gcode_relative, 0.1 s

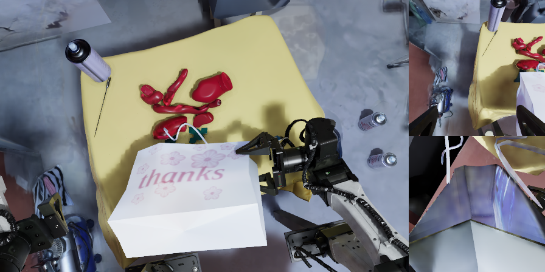R 234 -44 178, 5 99 -9, -78 -1 -62, 92. L 244 366 354, 61 6 -79, 9 -100 -1, 93. Camera 209 16 928, 16 2 -99, -21 -98 -5

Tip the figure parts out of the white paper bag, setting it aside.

T1 G91 G1 X-1.8 Y-0.1 Z11.4 A-0.3 B-4.4 C0.3 S51.9
T2 G91 G1 X0.0 Y0.0 Z0.0 A0.0 B0.0 C0.0 S94.0
